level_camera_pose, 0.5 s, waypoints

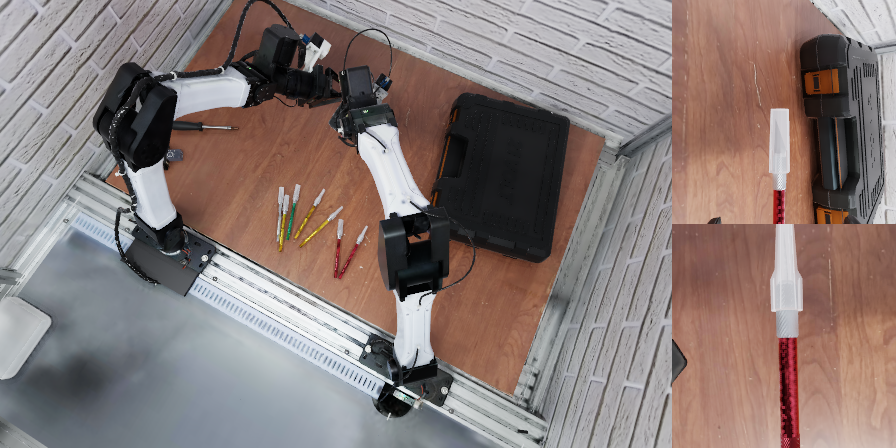R 32 799 454, -10 87 49, 82 35 -45, 6. L 10 774 519, 87 48 10, 49 -84 -24, 51. Camera 908, 0 97 26, 100 0 0
R508700363490587549582535455006 L503693380587548510549416476051

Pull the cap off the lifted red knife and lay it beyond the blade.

R509700363491587548582534454000 L517702383587548510549416476050
